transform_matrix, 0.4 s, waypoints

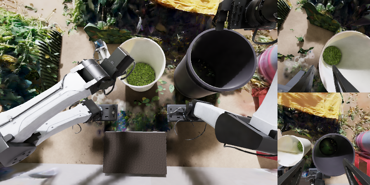R 272 -273 496, 44 0 -90, 0 -100 0, 95. L 205 123 311, 52 11 -85, 34 -94 9, 46. Camera 1 -15 864, 15 5 -99, 1 -100 -5
right matrix: 0.896 -0.004 0.445 0.272 -0.004 -1.000 0.001 -0.273 0.445 -0.003 -0.896 0.496; gripper: 0.095
left matrix: 0.782 0.339 0.522 0.205 0.334 -0.936 0.108 0.123 0.526 0.090 -0.846 0.311; gripper: 0.046

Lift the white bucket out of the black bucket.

left matrix: 0.757 0.369 0.539 0.206 0.355 -0.925 0.136 0.123 0.549 0.089 -0.831 0.305
